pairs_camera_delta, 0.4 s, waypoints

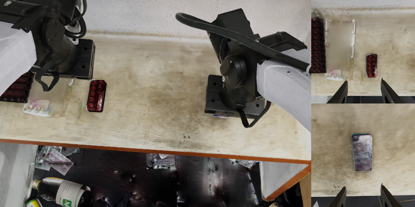R 139 8 697, 1 26 96, 99 10 -4, 50. L -156 -70 676, 2 10 99, 100 8 -3, 50. Camera 700, -1 -43 -90

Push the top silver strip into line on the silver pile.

R: position x=+25 y=-58 z=-33 rotation rx=+10.1 ry=+0.6 rz=-1.9 grip=-1 | L: position x=+0 y=+0 z=+0 grip=+1
